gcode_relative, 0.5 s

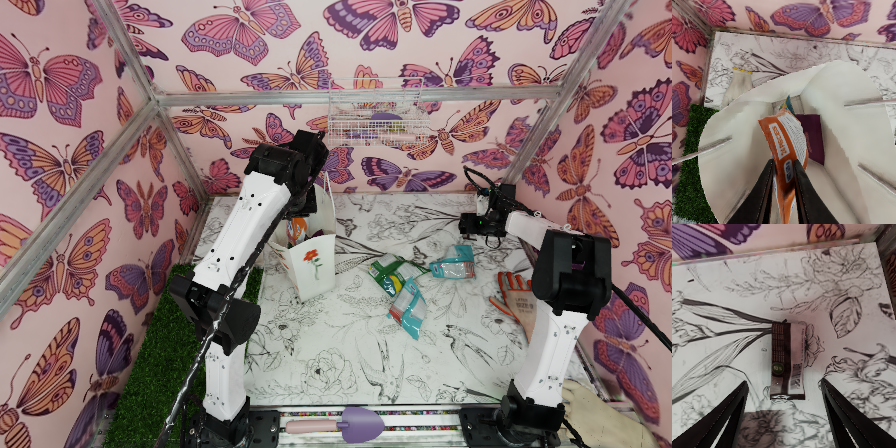R 544 -386 47, 55 -3 -83, -10 -99 -3, 76. L 415 176 281, 43 15 -89, 17 -98 -8, 21. Camera -52 69 798, 64 0 -77, -1 -100 -1

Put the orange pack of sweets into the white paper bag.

T1 G91 G1 X0.1 Y-0.3 Z0.3 A0.0 B-0.1 C-0.2 S76.4
T2 G91 G1 X3.9 Y5.7 Z-20.8 A0.5 B2.9 C2.0 S16.6
